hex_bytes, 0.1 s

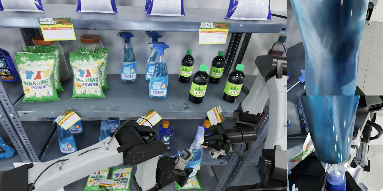R 241 502 469, -98 19 1, -1 -1 -100, 30. L 219 658 460, 81 23 54, 56 0 -83, 43. Camera 873, 2 55 84, 100 -3 0

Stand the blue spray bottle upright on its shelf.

7F38047FB80D7FD7FEFFF80880A7FF83080A7EFF9E
